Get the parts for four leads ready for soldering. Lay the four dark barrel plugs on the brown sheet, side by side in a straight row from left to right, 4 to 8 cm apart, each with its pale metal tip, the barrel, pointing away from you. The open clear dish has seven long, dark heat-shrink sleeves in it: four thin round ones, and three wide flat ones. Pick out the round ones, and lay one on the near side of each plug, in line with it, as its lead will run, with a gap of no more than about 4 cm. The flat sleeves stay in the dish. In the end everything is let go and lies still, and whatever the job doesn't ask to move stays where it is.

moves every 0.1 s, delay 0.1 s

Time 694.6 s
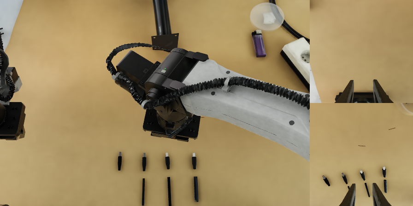C567 R506659301503600502598498481026 L422658298500600499600500499030

R525481532501501503500
R525483533501501503500
R525486532501501503500
R525490532501501503500
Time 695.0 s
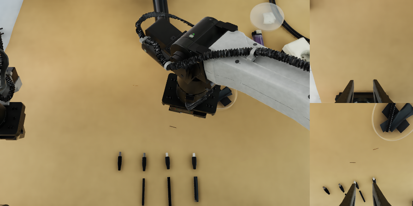C567 R515656313502600501597499476026 L422658298500600499600500499030

R525494532500501502500
R524497533499501501500
R524500533499501501500
R524504532498501501500
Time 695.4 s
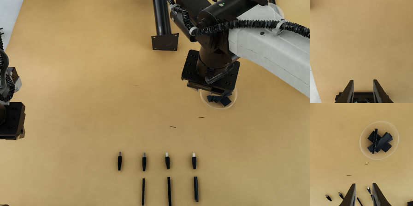C567 R524654324501600502595500470026 L422658298500600499600500499030

R524504530498501501500
R515502522
R512504518499499501500
R511505516499499501500
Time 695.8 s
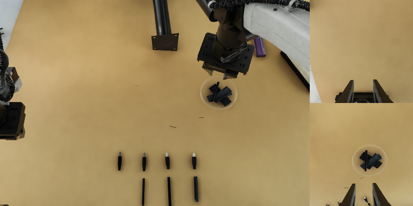C567 R533656334501600501594500466026 L422658298500600499600500499030

R510506517499500501500
R509505514
R506507508
R501508503500500501500
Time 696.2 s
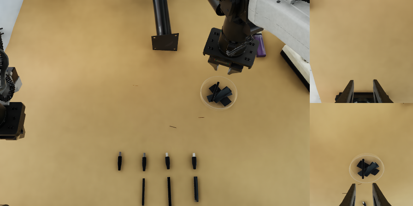C567 R536658338501600500594499465026 L422658298500600499600500499030

R498510502
R498512501500500501500
R498515501499501501500
R498517501
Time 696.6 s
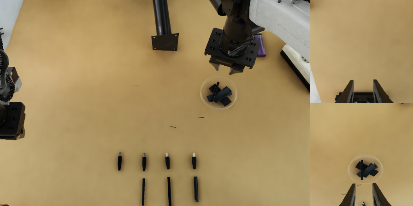C567 R536659338501600499593499465026 L422658298500600499600500499030

R498518502
R498515502
R498511503
R497509503
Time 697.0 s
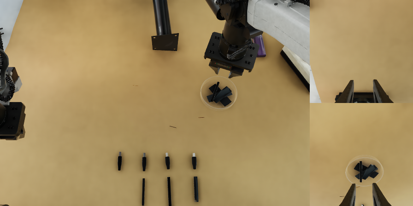C567 R537661337502600498593498465026 L422658298500600499600500499030

R498508503
R498508502
R498508502
R498507502
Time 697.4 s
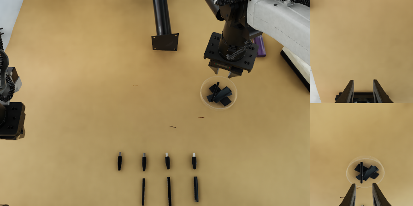C567 R536662337501600499593498465026 L422658298500600499600500499030

R498504502
R499502502
hold
hold
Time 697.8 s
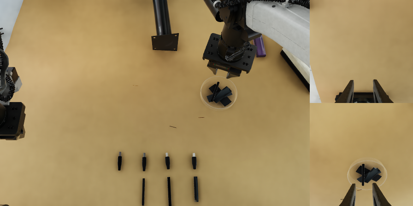C567 R536663338500600499593500465026 L422658298500600499600500499030

hold
hold
R500509499499501499487
R500516499500501499487
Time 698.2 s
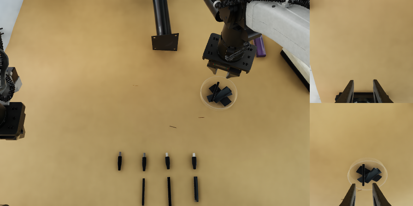C567 R536663338500600499593500464023 L422658298500600499600500499030

R499522499500501500492
R499520501
R497515504
R497511506
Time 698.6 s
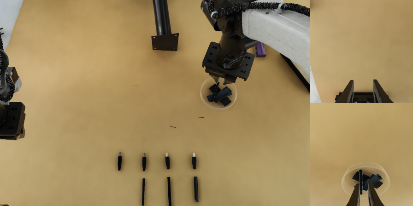C567 R536670336501600497593498463013 L422658298500600499600500499030

R497509505
R498509504
R498508502
R498508502
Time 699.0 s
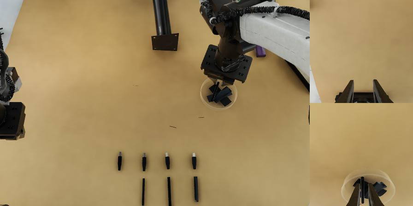C567 R536674337500600498593499463013 L422658298500600499600500499030

R498508502
R498505502
R499502502
R499500501
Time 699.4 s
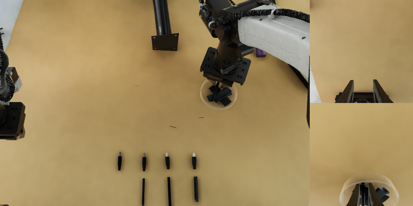C567 R536676337500600498593499463013 L422658298500600499600500499030

hold
hold
hold
R499499501
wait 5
R499499501500500500486
R499499501500500500486
hold
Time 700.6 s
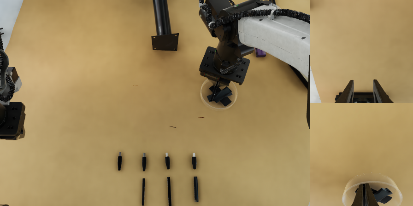C567 R535676338498600499593501463003 L422658298500600499600500499030

R502499499
R502499499
R502499499
R502499499
R502499499
R502499499
R503499499
R502492501
R501484503501501499499
R494480497501499499499
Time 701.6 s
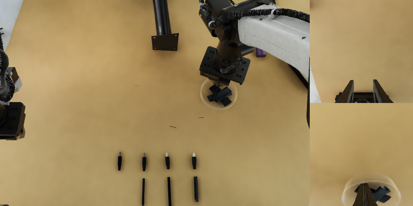C567 R535675338500600499593500463002 L422658298500600499600500499030

R488478491502497500499
R480480480501496500499
R471479473502495501499
R467479470504495502499
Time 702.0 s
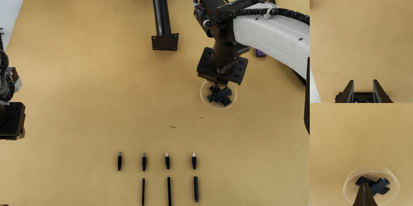C567 R533673335502600497594497465002 L422658298500600499600500499030

R468481467504495502499
R470485467503496502499
R470487469503497502499
R471488469503497502499
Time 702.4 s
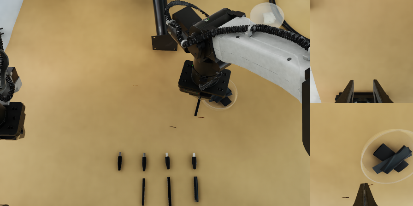C567 R522670325503600499596497472001 L422658298500600499600500499030

R471487470504497502499
R470487470504497502499
R470488470504497503499
R469487471504498503499
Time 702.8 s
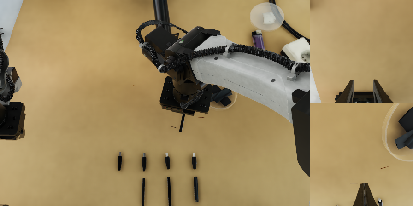C567 R512670315504600500597496478001 L422658298500600499600500499030

R468486472504498504499
R467486473505498504499
R466486473505497505499
R465486474505497505499
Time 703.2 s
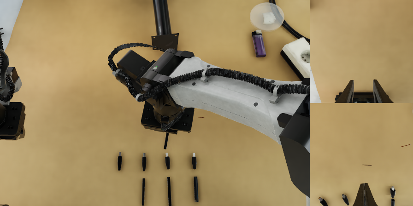C567 R503670305505600502598496482001 L422658298500600499600500499030

R464486475504497505499
R463488475504497505499
R465492474503497503499
R468498472502497501499
